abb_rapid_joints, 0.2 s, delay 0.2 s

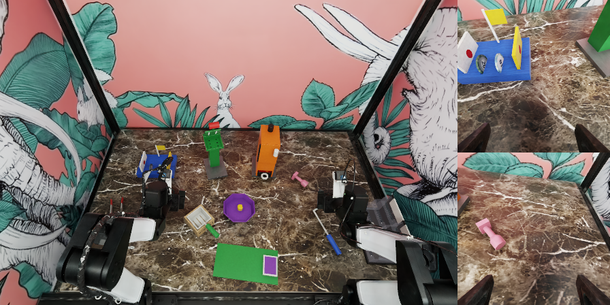R joints -2 77 20 26 3 -6, 353 -322 95, 86 -8 -50, -2 -99 12, 87. L joints -7 87 23 31 -7 1, 368 271 67, 84 0 -55, -5 -100 -7, 88. Camera -129 65 887, 64 -1 -77, 0 -100 2
T_ROB_R: MoveAbsJ [-2.2,76.5,20.0,26.4,2.9,-6.1], vmax, fine, tool0;
T_ROB_R: g_MoveTo 87.2;
T_ROB_L: MoveAbsJ [-7.2,87.4,23.0,31.4,-7.0,0.9], vmax, fine, tool0;
T_ROB_L: g_MoveTo 88.3;

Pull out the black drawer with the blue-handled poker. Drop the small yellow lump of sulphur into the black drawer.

T_ROB_R: MoveAbsJ [-6.1,63.6,20.1,1.4,-4.7,-12.3], vmax, fine, tool0;
T_ROB_R: g_MoveTo 77.9;
T_ROB_L: MoveAbsJ [-19.0,84.7,30.9,11.8,-18.0,-10.8], vmax, fine, tool0;
T_ROB_L: g_MoveTo 81.0;
